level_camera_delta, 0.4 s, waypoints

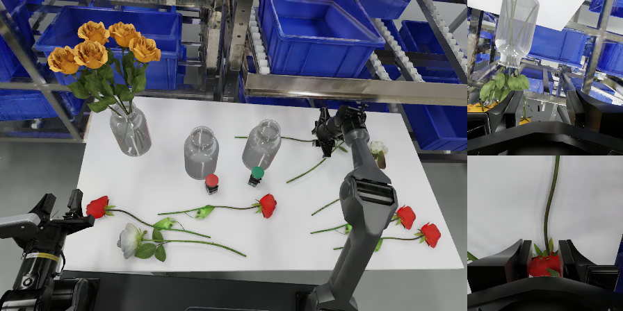R 387 778 506, -1 96 29, -3 -29 96, 29. L -299 635 208, -8 24 97, -97 22 -13, 48. Camera 845, 11 88 47, 99 -13 0

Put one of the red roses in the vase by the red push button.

R500556517500500499501 L500500500500500500501
